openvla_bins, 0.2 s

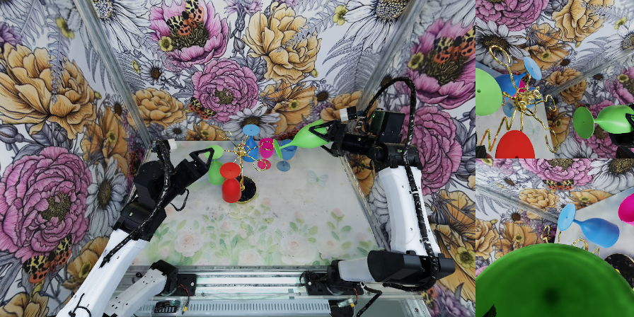R 255 -74 653, -73 -26 63, 52 39 76, 78. L -105 -2 621, 53 -57 63, 54 -35 -77, 93. Camera 878, 0 -65 -76

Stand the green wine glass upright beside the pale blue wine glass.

138 136 143 131 142 115 103 131 133 130 135 119 144 254
